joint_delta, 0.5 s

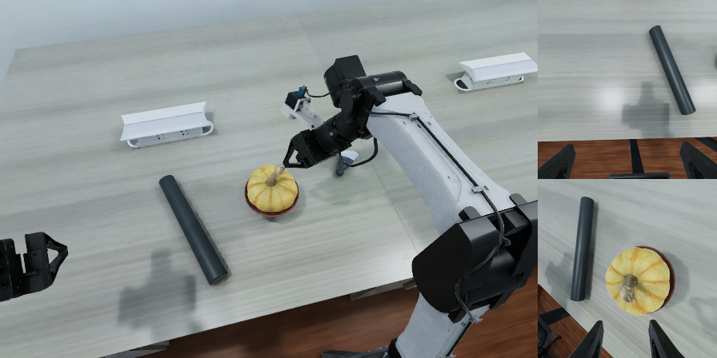R joints 3 112 108 -71 -31 -15, 423 -143 211, 20 53 -82, 42 -81 -42, 42. L joints 13 77 98 -85 7 12, 273 293 321, 47 -1 -88, -1 -100 1, 95. Camera 101 -12 701, 50 -12 -86, -23 -97 0

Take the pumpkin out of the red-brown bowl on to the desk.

R525518428599485530499
